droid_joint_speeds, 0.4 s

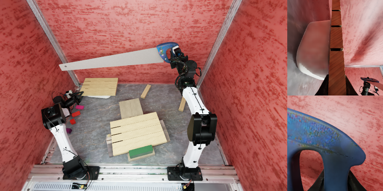R joints 2 107 97 28 -15 -18, 566 -240 469, 91 29 31, 16 -91 39, 28. L joints 30 150 90 60 67 -91, 564 451 77, 80 -61 0, 0 1 100, 19. Camera -124 -61 885, 64 0 -77, 1 -100 0

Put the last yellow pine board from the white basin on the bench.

[0.00, 0.00, 0.00, 0.00, 0.00, 0.00, 1.00, -0.01, -0.20, -0.13, -0.18, -0.08, 0.00, 1.00]
